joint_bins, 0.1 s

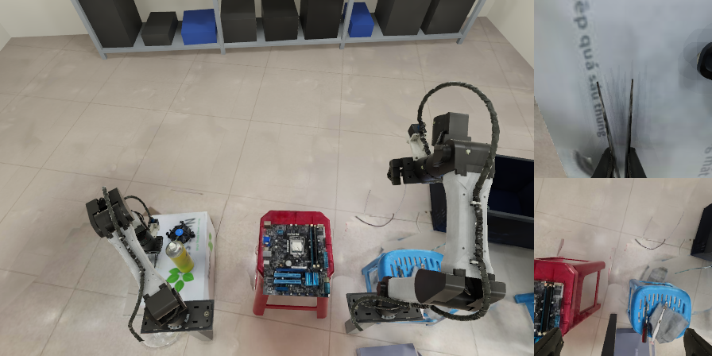R joints -12 77 99 -85 -5 -12, 272 -352 776, 46 -1 -89, 2 -100 2, 93. L joints 33 151 71 -11 0 33, 292 504 242, -1 0 -100, 0 -100 0, 13. Camera -162 30 1423, 56 0 -83, -4 -100 -2

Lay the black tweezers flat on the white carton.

128 128 128 128 128 128 255 128 128 129 128 128 128 18
